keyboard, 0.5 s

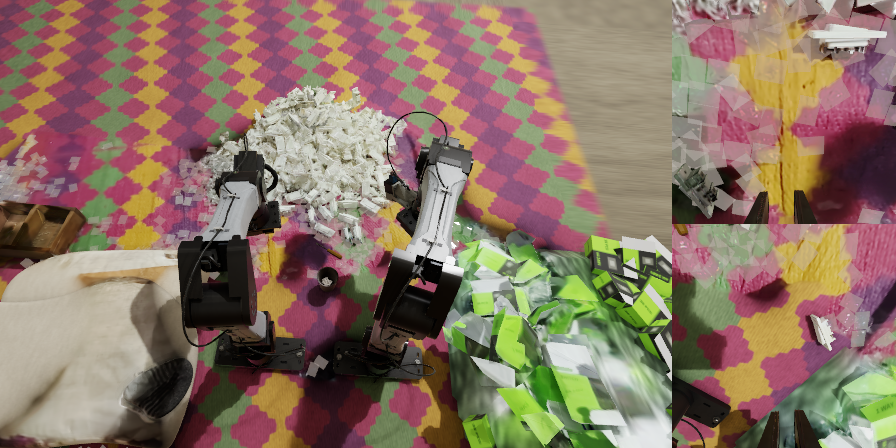R 194 734 407, 0 100 -1, 80 1 60, 11. L -160 823 466, 2 98 18, 99 -4 14, 17. Camera 907, 2 86 51, 100 -2 0

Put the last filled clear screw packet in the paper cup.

R> x1 L> a42 f13 w29 i2 e3 j1
